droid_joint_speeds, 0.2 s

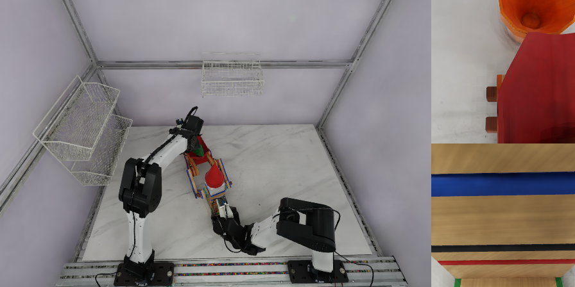R joints 71 112 38 32 41 31, 229 34 13, 79 32 -51, 37 -93 0, 63. L joints -21 117 97 -42 -24 -37, 493 189 129, 54 22 -81, 37 -93 0, 3. Camera -127 62 878, 65 -1 -76, -2 -100 0

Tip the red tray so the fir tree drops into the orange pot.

[-0.01, 0.01, 0.01, 0.00, 0.00, 0.01, 0.77, 0.00, 0.00, -0.01, 0.01, 0.00, 0.01, 1.00]
